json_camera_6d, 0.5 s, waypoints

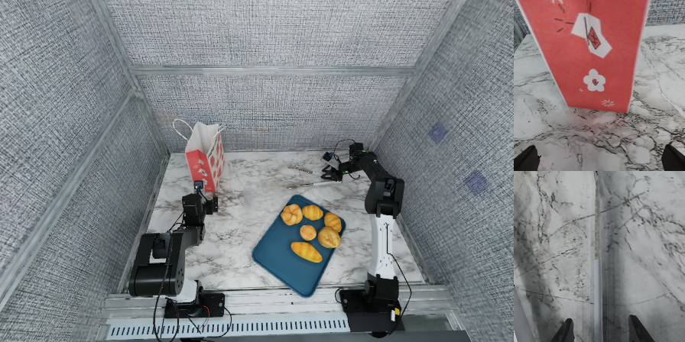R 345 13 1096, -67 24 71, 38 -71 60, 41. L -233 109 921, -9 -42 90, 99 1 11, 95. Camera 881, 1 -64 -77
{"right": {"position": [0.345, 0.013, 1.096], "rotation": [-0.643, -0.663, -0.383, 0.377, -0.709, 0.596], "gripper": 0.041}, "left": {"position": [-0.233, 0.109, 0.921], "rotation": [0.057, -0.907, -0.417, 0.994, 0.014, 0.105], "gripper": 0.095}}

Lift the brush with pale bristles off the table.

{"right": {"position": [0.344, 0.023, 1.103], "rotation": [-0.649, -0.670, -0.361, 0.377, -0.695, 0.612], "gripper": 0.040}, "left": {"position": [-0.233, 0.109, 0.921], "rotation": [0.057, -0.907, -0.417, 0.994, 0.014, 0.105], "gripper": 0.095}}
